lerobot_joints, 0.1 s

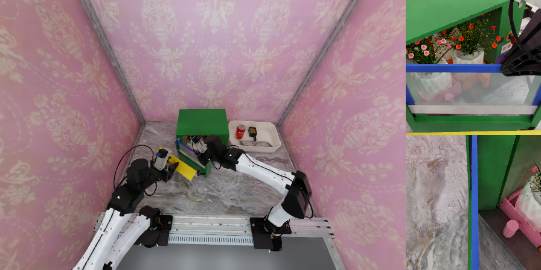R joints 52 95 81 -24 -2 -2, 298 81 235, 45 64 -63, 81 -58 -1, 4. L joints -19 33 46 -36 13 6, 217 191 290, 77 -52 -38, -56 -83 1, 50. Camera -100 40 889, 63 2 -78, 2 -100 0
{"right_j1.pos": 51.9, "right_j2.pos": 94.8, "right_j3.pos": 81.4, "right_j4.pos": -24.4, "right_j5.pos": -2.1, "right_j6.pos": -1.7, "right_grip.pos": 4, "left_j1.pos": -19.5, "left_j2.pos": 32.6, "left_j3.pos": 46.5, "left_j4.pos": -36.3, "left_j5.pos": 13.2, "left_j6.pos": 5.9, "left_grip.pos": 54}

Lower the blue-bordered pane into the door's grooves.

{"right_j1.pos": 51.6, "right_j2.pos": 94.7, "right_j3.pos": 79.1, "right_j4.pos": -21.9, "right_j5.pos": -2.2, "right_j6.pos": -1.5, "right_grip.pos": 0, "left_j1.pos": -19.5, "left_j2.pos": 32.6, "left_j3.pos": 46.5, "left_j4.pos": -36.3, "left_j5.pos": 13.2, "left_j6.pos": 5.9, "left_grip.pos": 41}
